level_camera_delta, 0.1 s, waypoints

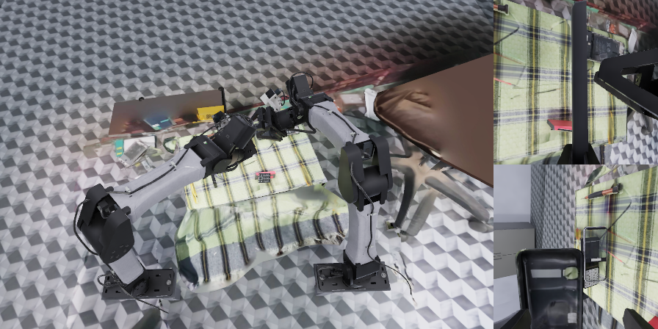R 8 785 526, -85 53 0, 53 84 14, 75. L -21 762 449, 26 78 56, 85 -47 25, 10. Camera 950, -2 89 46, 100 2 0

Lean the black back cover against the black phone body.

R555470476519493480501 L480508486492499530490
